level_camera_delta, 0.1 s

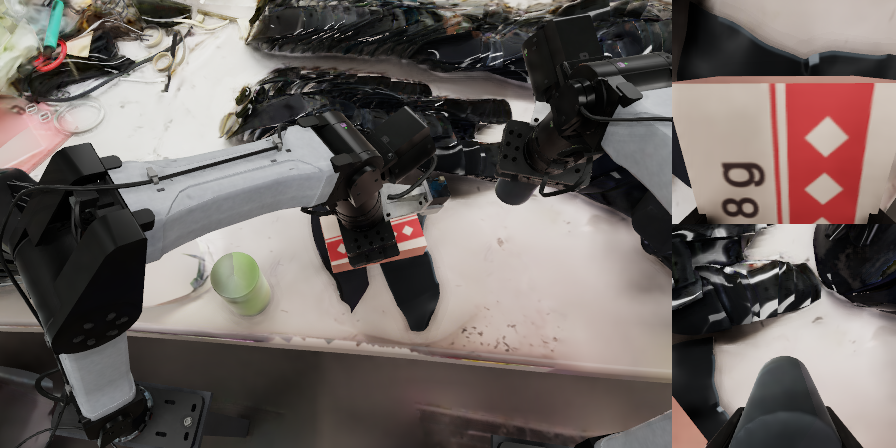R 241 545 333, 8 96 28, 97 -1 -26, 52. L 28 621 278, 15 98 9, 24 5 -97, 76. Camera 699, -3 90 43, 100 3 0

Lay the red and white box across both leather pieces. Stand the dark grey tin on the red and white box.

R500501500500500500494 L503535495497505502493
